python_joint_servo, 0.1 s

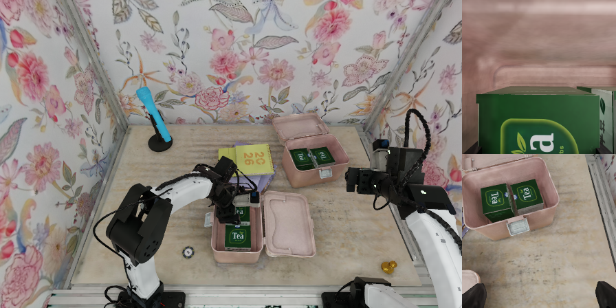R joints -4 60 63 -49 0 0, 296 -323 258, 70 -4 -71, -6 -100 0, 92. L joints -32 103 67 -40 24 55, 272 45 70, -3 -46 -88, -100 3 2, 67. Camera -128 67 886, 63 0 -78, 0 -100 0
right.servo_j([-0.065, 1.039, 1.094, -0.851, -0.003, -0.005])
right.gripper.move(0.092)
left.servo_j([-0.566, 1.797, 1.166, -0.690, 0.423, 0.964])
left.gripper.move(0.067)

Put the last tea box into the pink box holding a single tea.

left.servo_j([-0.567, 1.797, 1.165, -0.693, 0.417, 0.964])
left.gripper.move(0.063)
